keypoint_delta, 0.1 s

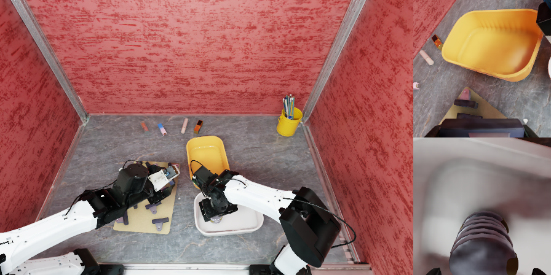R 41 820 324, -3 100 8, 94 0 33, 65. L -133 707 398, 49 55 67, 52 43 -73, 58. Camera 888, 0 77 63, 100 0 0

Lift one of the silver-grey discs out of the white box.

R496506503496500500506500500 L500500500478482530522518470
